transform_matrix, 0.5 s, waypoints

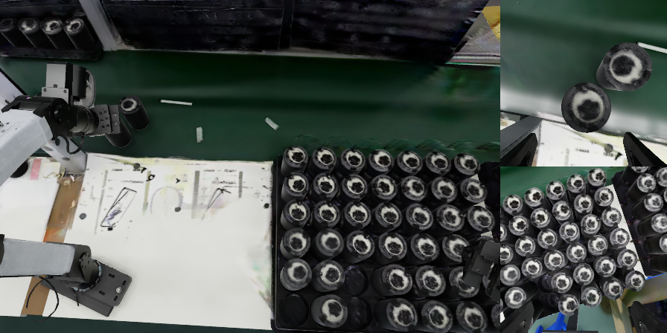R 272 -371 306, 49 0 -87, 1 -100 0, 95. L 323 453 117, 39 26 -88, 51 -86 -3, 84. Camera 70 -52 801, 38 16 -91, 38 -92 0
right matrix: 0.874 0.014 0.486 0.272 0.014 -1.000 0.004 -0.371 0.486 0.003 -0.874 0.306; gripper: 0.095
left matrix: 0.766 0.507 0.395 0.323 0.437 -0.861 0.260 0.453 0.472 -0.027 -0.881 0.117; gripper: 0.084

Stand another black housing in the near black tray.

left matrix: 0.765 0.489 0.419 0.349 0.425 -0.872 0.243 0.467 0.484 -0.008 -0.875 0.056
